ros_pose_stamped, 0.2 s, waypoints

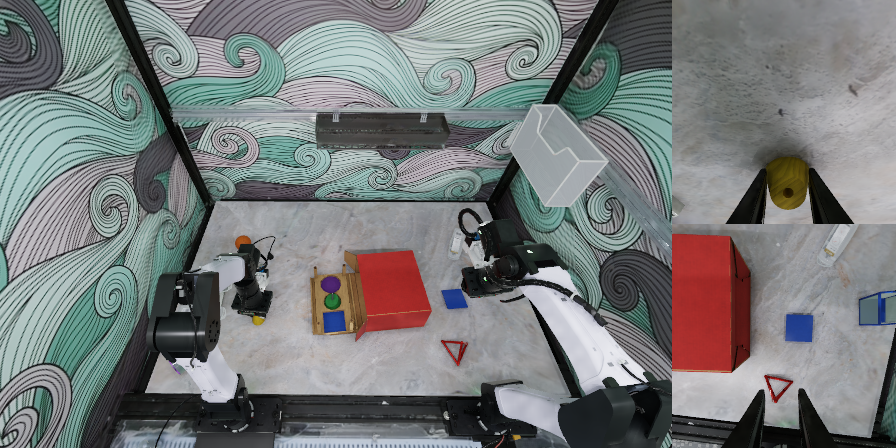R 260 -269 201, 34 4 -94, 13 -99 0, 27. L 258 305 19, -7 0 -100, -10 -99 0, 34. Camera -122 68 884, 65 1 -76, 1 -100 0
right_pose: {position: {x: 0.2597, y: -0.2694, z: 0.2009}, orientation: {x: -0.982, y: -0.066, z: -0.175, w: 0.010}}
right_gripper: {position: 0.0268}
left_pose: {position: {x: 0.2578, y: 0.3052, z: 0.0190}, orientation: {x: 0.998, y: -0.050, z: -0.037, w: 0.000}}
left_gripper: {position: 0.0341}

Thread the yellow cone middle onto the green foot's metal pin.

right_pose: {position: {x: 0.2598, y: -0.2694, z: 0.2006}, orientation: {x: -0.982, y: -0.067, z: -0.174, w: 0.010}}
right_gripper: {position: 0.0277}
left_pose: {position: {x: 0.2619, y: 0.3044, z: 0.0426}, orientation: {x: 0.999, y: -0.054, z: 0.002, w: -0.001}}
left_gripper: {position: 0.0291}
